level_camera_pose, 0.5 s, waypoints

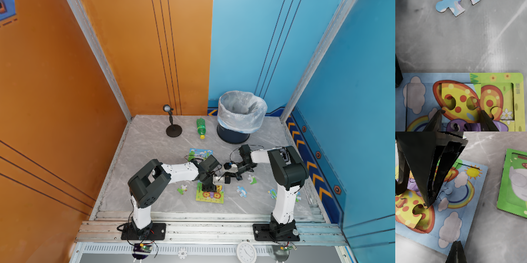R 144 878 392, -80 57 -19, -23 0 97, 0. L 90 870 327, 47 88 -6, -12 -1 -99, 38. Camera 897, 0 77 64, 100 1 0
R536720348420557481477500597000 L523718332547588494488499401038

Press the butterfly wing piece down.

R538723347424562480477503597000 L522718332548588494488499401036
